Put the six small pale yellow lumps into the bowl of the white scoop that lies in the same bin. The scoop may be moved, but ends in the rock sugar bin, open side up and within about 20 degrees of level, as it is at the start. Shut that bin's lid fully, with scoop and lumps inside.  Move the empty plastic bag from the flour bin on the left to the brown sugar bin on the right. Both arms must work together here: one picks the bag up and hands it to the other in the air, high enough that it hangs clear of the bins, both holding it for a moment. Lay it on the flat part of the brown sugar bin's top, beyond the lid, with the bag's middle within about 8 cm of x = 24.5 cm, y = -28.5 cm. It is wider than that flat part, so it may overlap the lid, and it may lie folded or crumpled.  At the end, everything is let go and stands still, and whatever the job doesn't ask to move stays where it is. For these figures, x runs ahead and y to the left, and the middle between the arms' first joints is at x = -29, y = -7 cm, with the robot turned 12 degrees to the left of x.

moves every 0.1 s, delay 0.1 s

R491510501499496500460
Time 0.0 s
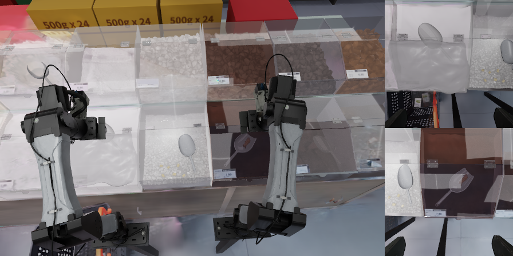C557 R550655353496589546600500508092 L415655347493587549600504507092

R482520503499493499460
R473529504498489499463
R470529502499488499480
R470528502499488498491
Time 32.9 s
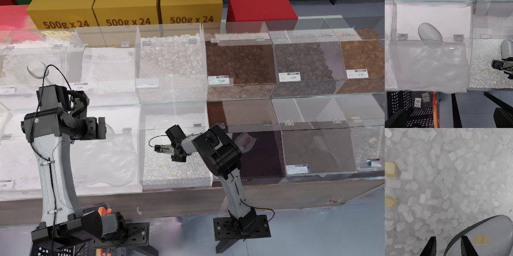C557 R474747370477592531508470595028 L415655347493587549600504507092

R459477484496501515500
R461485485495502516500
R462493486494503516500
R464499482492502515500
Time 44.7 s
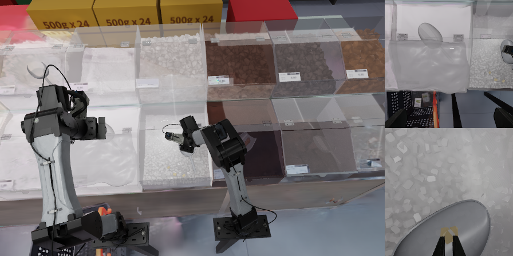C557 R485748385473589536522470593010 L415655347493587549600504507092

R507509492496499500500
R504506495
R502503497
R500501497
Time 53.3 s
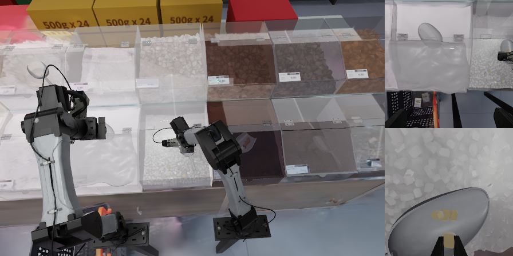C557 R488747384499592539494461592012 L415655347493587549600504507092

R509509499
R510509498
R510508497
R510504498
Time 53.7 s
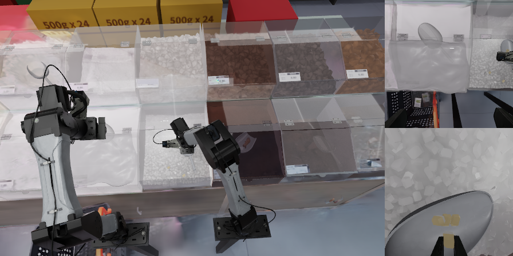C557 R488750384499592539493461592012 L415655347493587549600504507092

R510502498
R509500498
R509500498
R509500498
R509500498
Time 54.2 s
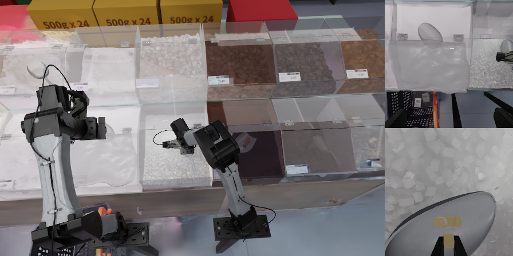C557 R489751383500592538493462592012 L415655347493587549600504507092

R507499500
R504497501501500500504
R501496501
R500495501501500500490
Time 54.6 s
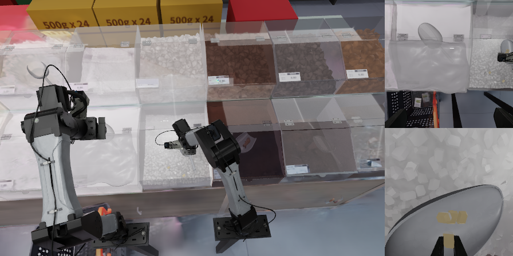C557 R491752383501593537493463593012 L415655347493587549600504507092

R499494502
R498494503501500501504
R498494503
R498494503501500501490
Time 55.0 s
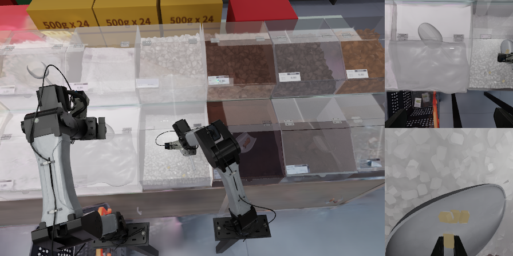C557 R491752383501593538493463592012 L415655347493587549600504507092

R498494503
R498495502501500501504
R498496502
R499497502501500501490
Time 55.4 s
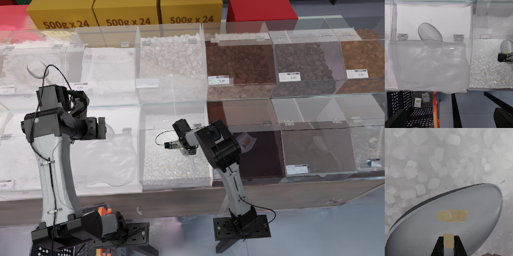C557 R491751383501592538493462592012 L415655347493587549600504507092

hold
R499499501500500500504
hold
R499500500500500500490
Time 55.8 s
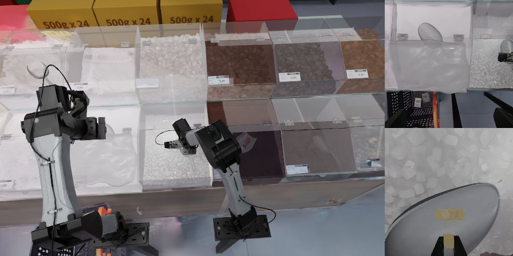C557 R491751383501592538493462592012 L415655347493587549600504507092

hold
R499500501500500500504
R498483498499499500518
R498466495498498501518
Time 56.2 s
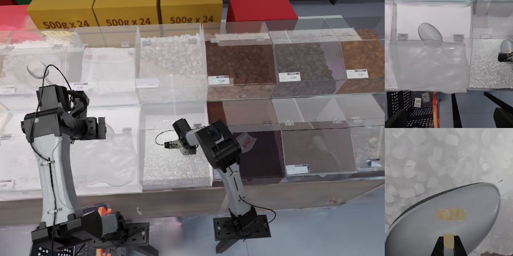C557 R492751382501593537493463593015 L415655347493587549600504507092

R492466486495492503510
R486475478491487506500
R484492465485483507500
R483502457482481507500
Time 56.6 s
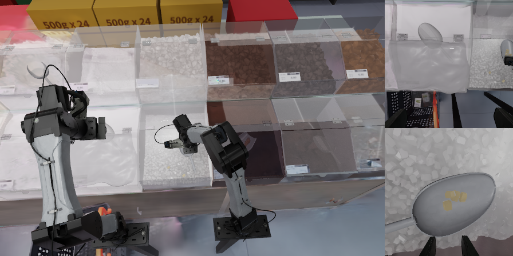C557 R492741377500595530487470595029 L415655347493587549600504507092

R483503454481480508500
R483503451481479508500
R483504448480478508500
R483506446479478508500
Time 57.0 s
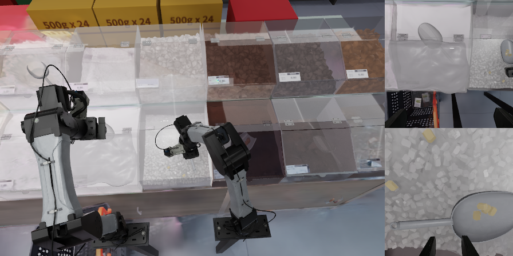C557 R489741363491599508469490595029 L415655347493587549600504507092

R484514449479478508500
R485520454480479509500
R489521465484485507500
R493530472485488504500
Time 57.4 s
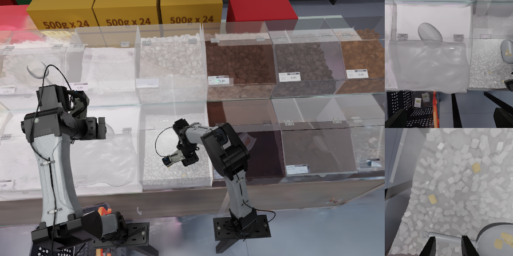C557 R486742352484598490452502588029 L415655347493587549600504507092

R495532478487490503500
R496533482488491502500
R495528486490493502500
R495523490492494502500
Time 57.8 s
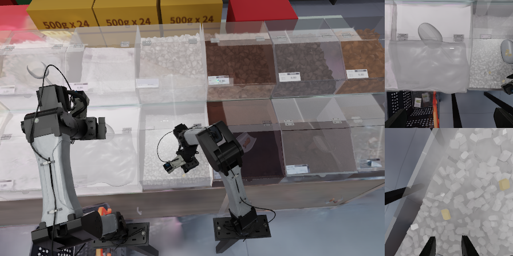C557 R486749348485597480445509583029 L415655347493587549600504507092

R496520490493495502500
R497519491494497502500
R498519491495498501500
R498519491495499501500
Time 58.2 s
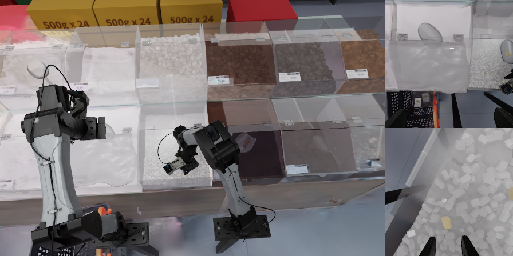C557 R486752347485596477443511581029 L415655347493587549600504507092

R498519492495499501500
R499519491495499501500
R499517492495499501500
R499514492496499501500
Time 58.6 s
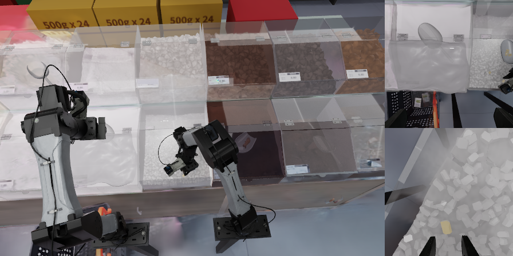C557 R485754347485596476442511581029 L415655347493587549600504507092

R498513491496500500500
R498512491496500500500
R500512491495500500500
R500512491495500500500
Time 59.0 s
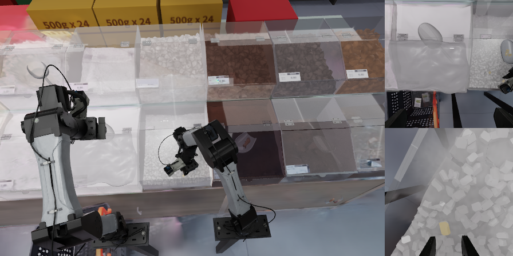C557 R485755347484596476442511581029 L415655347493587549600504507092

R500510492496500500500
R499505496
R498502498
R499501498
